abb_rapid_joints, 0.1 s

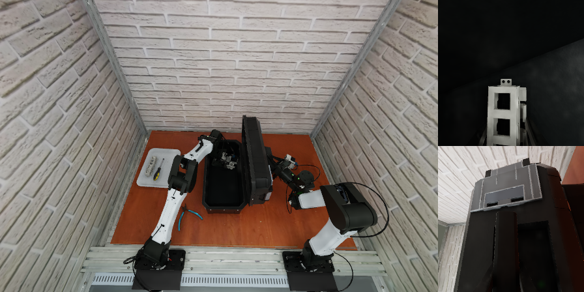R joints 7 99 26 82 -32 105, 393 -168 209, 77 62 13, -1 22 -98, 22. L joints -22 149 128 -55 29 86, 478 24 22, 1 -53 -85, -93 30 -20, 37. Camera -104 79 884, 64 -1 -77, 1 -100 2
T_ROB_R: MoveAbsJ [7.4,98.8,26.3,81.8,-31.6,104.8], vmax, fine, tool0;
T_ROB_R: g_MoveTo 22.1;
T_ROB_L: MoveAbsJ [-21.6,148.5,127.8,-55.2,29.3,85.9], vmax, fine, tool0;
T_ROB_L: g_MoveTo 36.6;

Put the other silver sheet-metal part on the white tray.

T_ROB_R: g_MoveTo 0.0;
T_ROB_L: MoveAbsJ [-21.6,148.1,127.5,-55.3,28.7,86.0], vmax, fine, tool0;
T_ROB_L: g_MoveTo 0.0;
